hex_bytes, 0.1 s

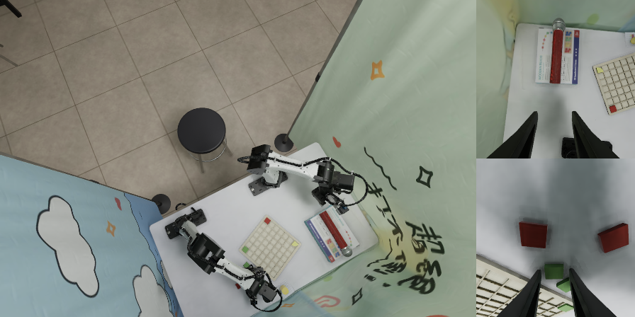R 62 1345 -205, 0 100 1, -100 0 -7, 40. L 379 1160 112, 24 88 -41, -85 -1 -53, 50. Camera 1358, 0 97 25, 100 0 0

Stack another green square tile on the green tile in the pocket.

8008008008008008009A6800800800800800800789
